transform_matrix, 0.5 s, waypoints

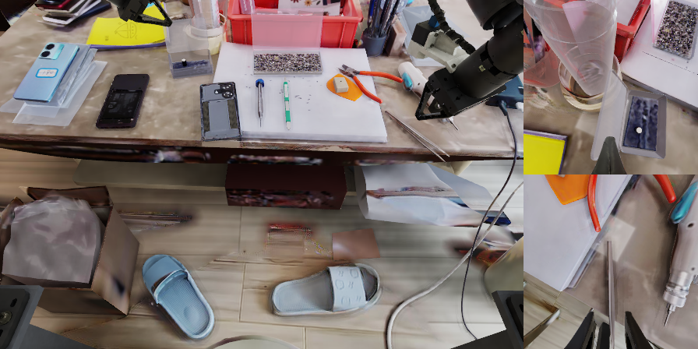R 317 -269 62, 33 19 -93, 48 -88 -1, 28. L 560 211 88, 24 -65 -72, -92 -39 4, 0. Camera -86 4 417, 60 1 -80, 1 -100 0
right matrix: 0.813 0.483 0.326 0.317 0.446 -0.876 0.185 -0.269 0.375 -0.005 -0.927 0.062; gripper: 0.028
left matrix: 0.309 -0.919 0.245 0.560 -0.649 -0.392 -0.652 0.211 0.695 0.043 -0.718 0.088; gripper: 0.000

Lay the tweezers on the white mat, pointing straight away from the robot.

right matrix: 0.816 0.480 0.322 0.323 0.445 -0.877 0.180 -0.265 0.369 -0.003 -0.929 0.024; gripper: 0.027
left matrix: 0.278 -0.920 0.276 0.561 -0.644 -0.392 -0.657 0.211 0.713 0.006 -0.701 0.112
